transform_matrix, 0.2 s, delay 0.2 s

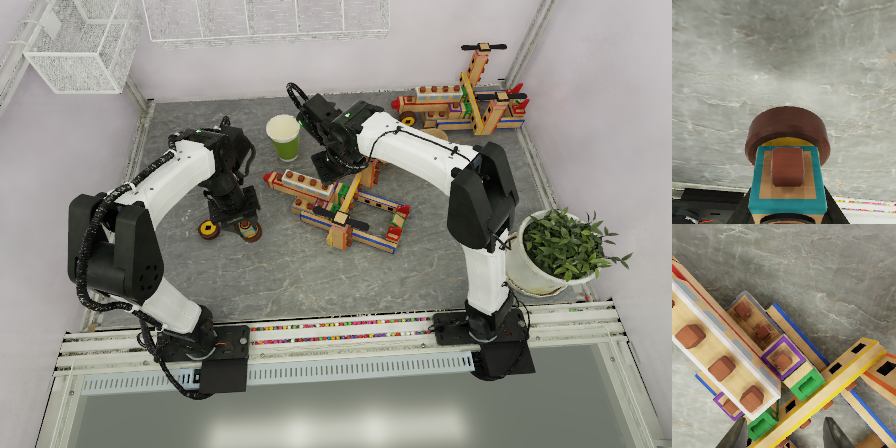R 344 -4 142, 32 11 -94, 38 -92 2, 45. L 232 201 109, -15 -11 -98, 28 -96 7, 31. Camera -163 7 844, 47 -1 -88, -6 -100 -2
right matrix: 0.868 0.382 0.316 0.344 0.367 -0.924 0.110 -0.004 0.334 0.021 -0.942 0.142; gripper: 0.045
left matrix: 0.948 0.281 -0.150 0.232 0.266 -0.958 -0.112 0.201 -0.175 0.066 -0.982 0.109; gripper: 0.031

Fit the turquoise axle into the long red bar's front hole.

right matrix: 0.692 0.667 0.278 0.338 0.606 -0.745 0.278 0.004 0.392 -0.024 -0.920 0.154; gripper: 0.053
left matrix: 0.958 0.257 -0.127 0.237 0.241 -0.962 -0.126 0.215 -0.155 0.090 -0.984 0.123; gripper: 0.000
